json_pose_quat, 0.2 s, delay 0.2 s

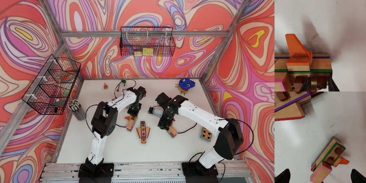R 246 -107 132, 8 8 -99, 92 -40 5, 91. L 338 79 62, -1 1 -100, 91 -41 -1, 27. Camera -116 69 891, 63 -1 -78, -1 -100 0
{"right": {"position": [0.246, -0.107, 0.132], "rotation": [0.009, -0.835, -0.548, -0.056], "gripper": 0.091}, "left": {"position": [0.338, 0.079, 0.062], "rotation": [0.006, -0.840, -0.542, 0.003], "gripper": 0.027}}

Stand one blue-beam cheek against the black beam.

{"right": {"rotation": [0.009, -0.834, -0.548, -0.056]}, "left": {"position": [0.340, 0.077, 0.063], "rotation": [-0.001, -0.840, -0.542, 0.002], "gripper": 0.026}}
